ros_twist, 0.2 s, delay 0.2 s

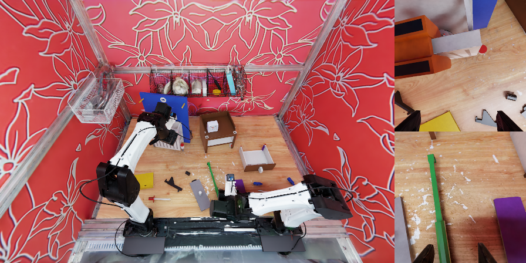R 143 -70 81, 74 6 -67, 2 -100 -7, 46. L 365 223 224, 40 -1 -92, -35 -92 -15, 78. Camera -153 63 862, 66 0 -75, -1 -100 -1

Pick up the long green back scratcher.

right_twist: {linear: {x: -0.049, y: 0.011, z: -0.033}, angular: {x: -0.06, y: -0.03, z: 0.19}}
right_gripper: {position: 0.046}
left_twist: {linear: {x: 0.051, y: 0.040, z: 0.018}, angular: {x: -0.08, y: -0.04, z: 0.15}}
left_gripper: {position: 0.079}
